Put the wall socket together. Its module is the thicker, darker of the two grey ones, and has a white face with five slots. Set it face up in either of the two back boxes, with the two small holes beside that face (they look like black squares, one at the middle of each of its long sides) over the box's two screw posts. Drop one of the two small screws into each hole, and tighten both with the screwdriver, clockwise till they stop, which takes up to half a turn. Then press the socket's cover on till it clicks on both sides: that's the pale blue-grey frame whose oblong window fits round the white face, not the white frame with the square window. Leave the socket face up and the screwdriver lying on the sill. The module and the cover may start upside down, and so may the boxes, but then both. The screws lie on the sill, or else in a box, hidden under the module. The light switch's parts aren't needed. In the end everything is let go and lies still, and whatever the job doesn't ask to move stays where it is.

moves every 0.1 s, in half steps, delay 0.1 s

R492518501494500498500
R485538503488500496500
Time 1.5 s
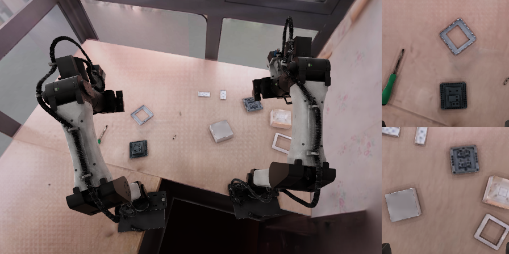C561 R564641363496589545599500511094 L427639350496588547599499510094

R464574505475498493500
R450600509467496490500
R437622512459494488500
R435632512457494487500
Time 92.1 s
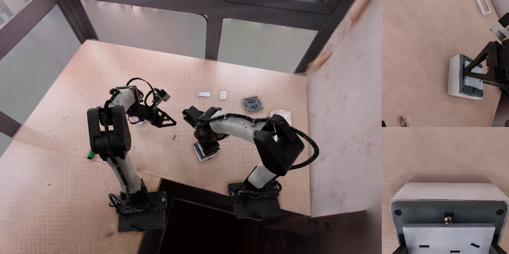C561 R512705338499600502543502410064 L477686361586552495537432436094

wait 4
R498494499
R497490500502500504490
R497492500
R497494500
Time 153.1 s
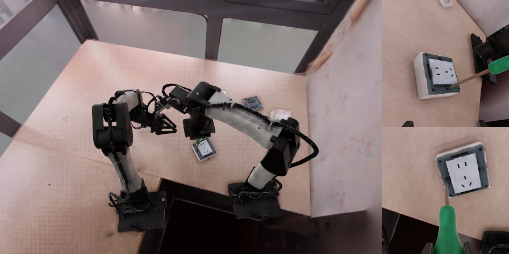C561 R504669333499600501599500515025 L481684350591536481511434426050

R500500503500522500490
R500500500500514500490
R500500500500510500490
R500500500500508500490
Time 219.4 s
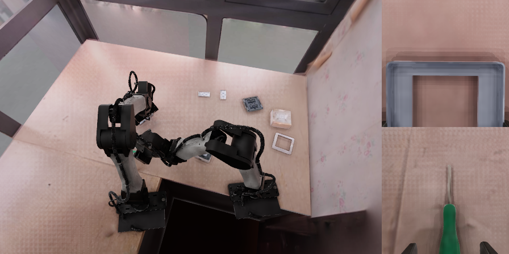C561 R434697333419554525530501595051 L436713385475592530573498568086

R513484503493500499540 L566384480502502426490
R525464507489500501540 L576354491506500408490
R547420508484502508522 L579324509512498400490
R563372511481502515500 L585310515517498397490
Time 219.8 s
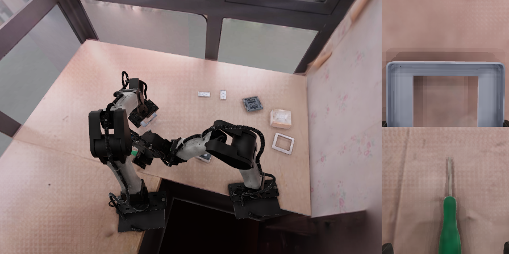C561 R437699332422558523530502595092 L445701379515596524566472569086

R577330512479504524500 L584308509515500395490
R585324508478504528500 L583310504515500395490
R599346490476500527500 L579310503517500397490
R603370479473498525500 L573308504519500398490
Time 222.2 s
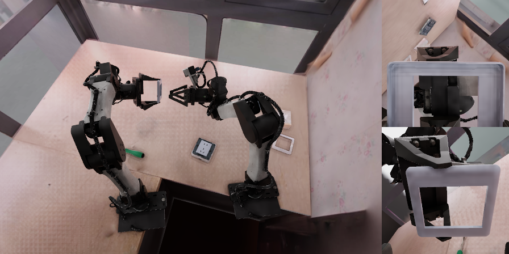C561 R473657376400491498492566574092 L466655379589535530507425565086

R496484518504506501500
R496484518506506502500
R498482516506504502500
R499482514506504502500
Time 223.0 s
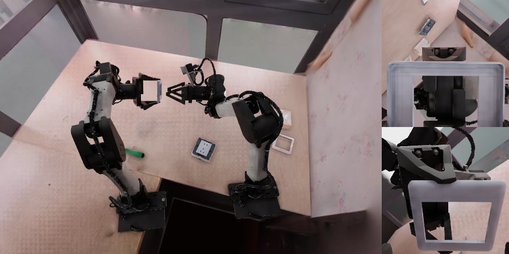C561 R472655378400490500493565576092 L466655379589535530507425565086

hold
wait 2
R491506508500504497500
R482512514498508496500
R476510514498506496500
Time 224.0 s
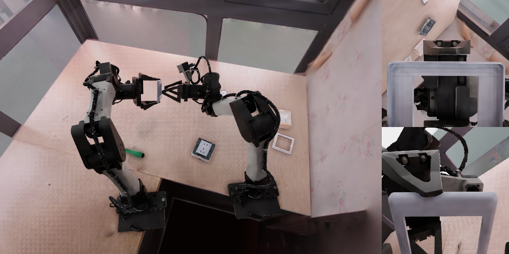C561 R468656381400492502496565576093 L466655379589535531507425565086

R475500496502494501500
R484500495
R488500493
R492500491 L503502500
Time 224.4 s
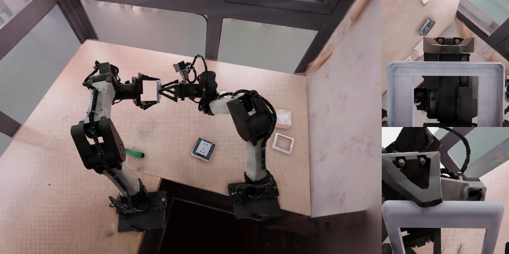C561 R465656381400491500495564577093 L466655379588535531507425565086

R493500492 L503504500
R493500492
R493500492
R493500492
R493500492
R493500492
hold
R506494505
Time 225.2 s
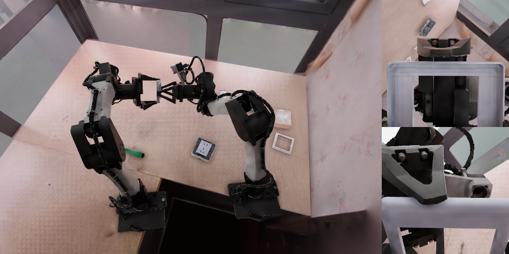C561 R463656379400492498493564576093 L465655379588535531507425565086

R508494506
R506494505
R505494504
R504494501
R504494501
R504494501
R504496501
R503496502
R502498501
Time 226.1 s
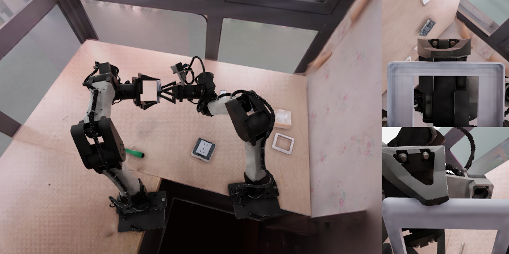C561 R463656380400491498493564576093 L465655379588535531507425565086

R503498500500500500460
R501498498500500500460
R500498500500500500460
R500498500500500500460
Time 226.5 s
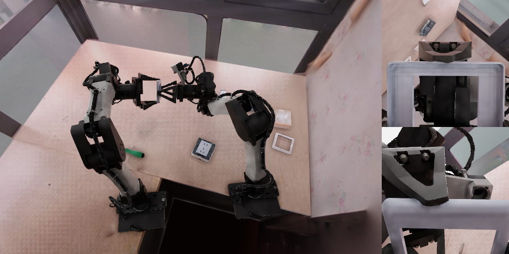C561 R464656380400491498493564577086 L465655379588535531507425565086

R500498500500500500460
hold
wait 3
L500500500500500500514
L501500498500500500510
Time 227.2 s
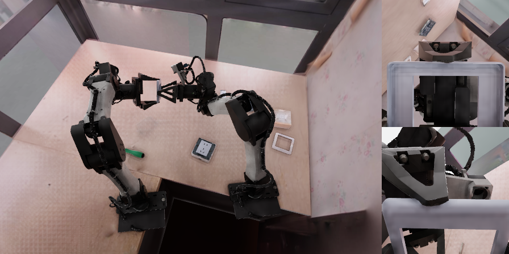C561 R464656380400491498493564577086 L465655379588535531507425565086

R500498497 L501500496500502500509
R500498497 L502502491
R514498498 L489496481497504500500
R526500500 L476490472496504499500
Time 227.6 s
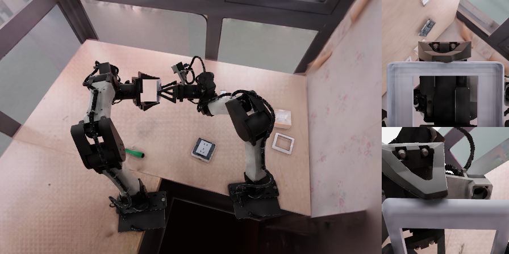C561 R464656380400491498493564576086 L466655379588535531508423564094

R534506501501502498490 L462482468494502498500
R539510502501506496490 L445472467
R545528492497514488490 L443472476496498499500
R541544473495520481490 L452472483496498499500
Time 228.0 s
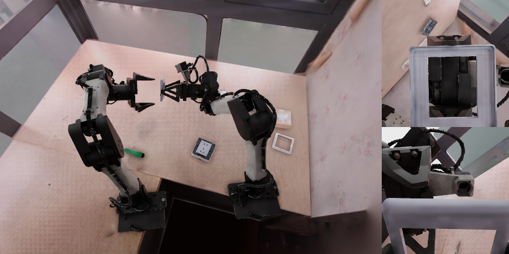C561 R468657382400492501496565576086 L459654377588535531508423564094

R550576445489526461490 L475480483
R562606429486532443490 L489484484494500498500
R581624409487530422490 L497488485494500498500
R595638394491526404490 L497488488
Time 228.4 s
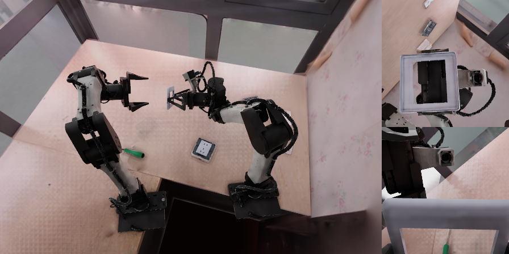C561 R478664373402512517520567572086 L455652376588535531509423563094

R608642387495514389490 L496488489
R614650376496504378490 L496488489
R621650374496490368490 L496490492
R627636373500478363490 L496492495
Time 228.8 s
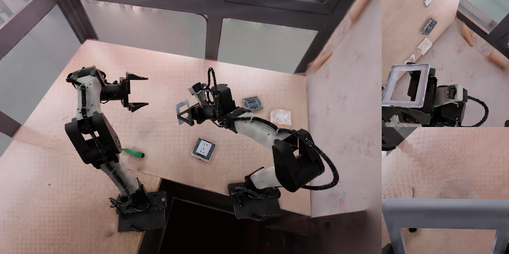C561 R492676359421555526555546570086 L455651375588535531508424564094

R624610383504462364490 L498496496
R622588389507452367490
R603574403504448384490
R588566416499448398490
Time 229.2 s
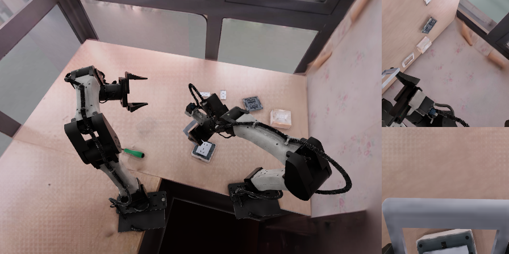C561 R502686346455587521559511580085 L455651375588535531508424565094

R563566442489464426490
R541562461484476449490
R530544475486488469490
R520524480490490480490
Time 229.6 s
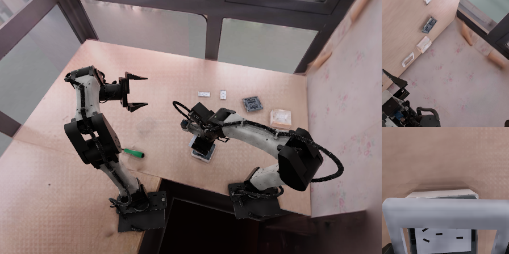C561 R508696339483598514546496588085 L455650375588535531508425565094

R515512481493490487490
R513510480493490487490
R513510480491492488490
R514510478491492488490
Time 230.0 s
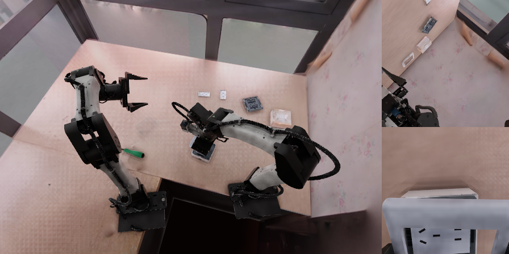C561 R508696339484598514545495589085 L455650375588535531508425565094

R515510481493494489490
R511508486493496492490
R506506492496498495490
R504504495
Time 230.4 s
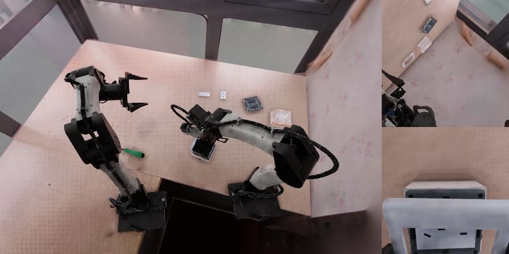C561 R510697337488599511543496590085 L455650375588535531508425565094

hold
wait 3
R500512503495500496490
R502526504491500493490
R503534502489500489490
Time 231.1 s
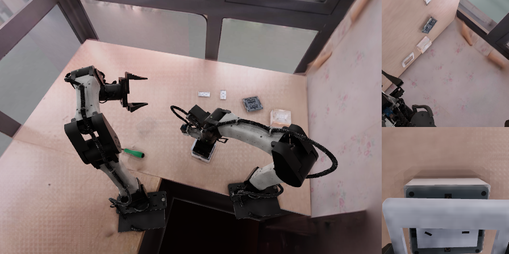C561 R510698337491599508542496591085 L455650375588535531508425565094

R504534501489500489490
R502526501491500493490
R500522503492500494490
R502520501492500494490
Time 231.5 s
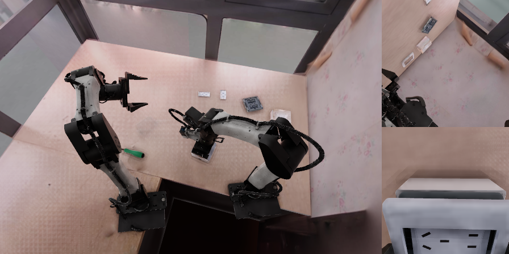C561 R510704336497600503541499591085 L455651375588535531508425565094

R503520500492500494490
R504514498494500495490
R506518495494502495490
R508524493492502494490
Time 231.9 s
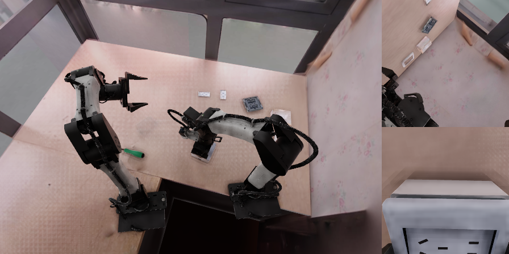C561 R510704336499600501541499591085 L455651375588535531508425565094

R511528493491502493490
R511532493489502491490
R511528493491502493490
R511524493494502495490
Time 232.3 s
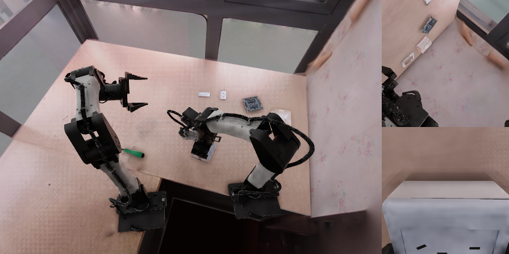C561 R510706336501600499541500591085 L455651375588535531508424565094

R511524493494502495490
R511524493494502495490
R511524493494502495490
R511524493494502495490
R511524493494502495490
R511524493494502495490
R511524493494502495490
R511524493494502495490
R509524492494502495490
R511524493494502495490
R511524493494502495490
R511524493494502495490
R505508496498500499490
R499492502500500503490
R499490502
R499486504502500504490
R499488504
R500488503
R499488502
R499488502
R500488503
R500488503
R499488502
R499490502
R500494500
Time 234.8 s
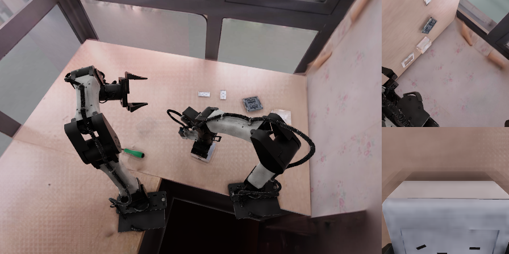C561 R510704337500600500540500591085 L455651375588535531508424565094

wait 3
R501504498
R502506497497500498490
R504512495494500495490
R504518495493498492490
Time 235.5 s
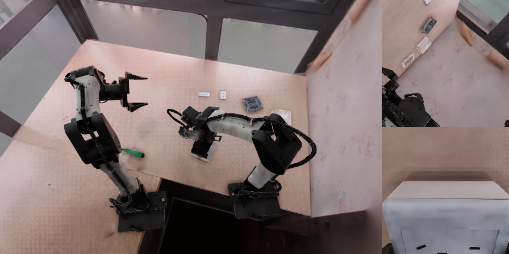C561 R510704336500600500540500592086 L455651375588535531508424565094

R504518495495500494490
R502518497494500495490
R504516495494500495490
R504516495494500495490
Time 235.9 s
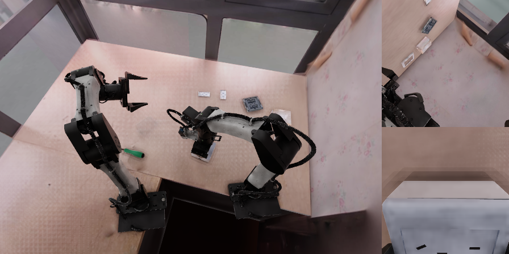C561 R510704336500600500540500592086 L455651375588535531508424565094

R504518495494500495490
R502518497494500495490
R502514497
R501508498
R501504498
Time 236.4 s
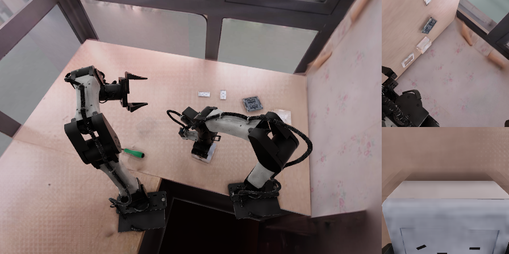C561 R511706336502600498540501592086 L455651375588535531508424565094

R501504498
R501504498
R501504498
R501504498
R501504498
R501504498
R501504498
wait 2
R501502498500500500514
R501500498498498499509
R501500498498500499508
